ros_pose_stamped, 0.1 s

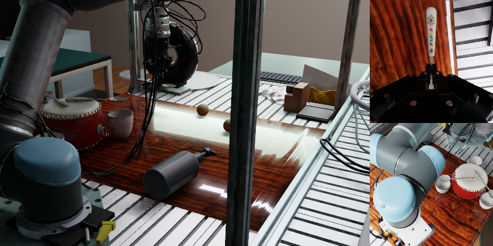R 712 204 91, -1 0 -100, 99 -17 -1, 6. Camera -516 -587 507, 81 45 -37, 49 -87 0
pose: {position: {x: 0.7115, y: 0.2036, z: 0.0906}, orientation: {x: -0.765, y: -0.644, z: 0.005, w: 0.003}}
gripper: {position: 0.0056}

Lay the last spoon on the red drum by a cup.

pose: {position: {x: 0.6531, y: 0.2193, z: 0.1275}, orientation: {x: -0.818, y: -0.575, z: 0.000, w: 0.002}}
gripper: {position: 0.0000}
